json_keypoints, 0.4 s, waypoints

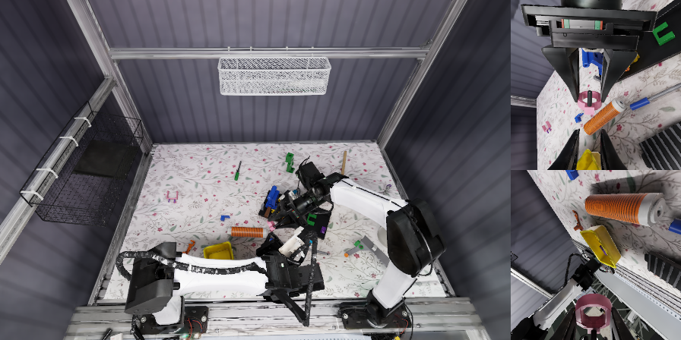R 246 -9 151, -27 81 -52, -38 -58 -72, 34. L 181 2 175, 88 0 -47, -38 -60 -71, 21. Camera -123 62 872, 63 -1 -78, -2 -100 0
{"right": {"points": [278.2, -106.2, 213.2, 256.3, 7.0, 170.3, 235.5, -24.5, 131.7]}, "left": {"points": [74.9, 2.0, 231.4, 173.1, -10.4, 160.4, 188.6, 14.3, 189.5]}}

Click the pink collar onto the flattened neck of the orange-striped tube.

{"right": {"points": [254.3, -143.8, 225.2, 242.3, -49.1, 151.7, 242.4, -62.7, 137.0]}, "left": {"points": [74.1, -0.2, 233.0, 173.6, -11.1, 163.8, 188.3, 13.1, 193.0]}}
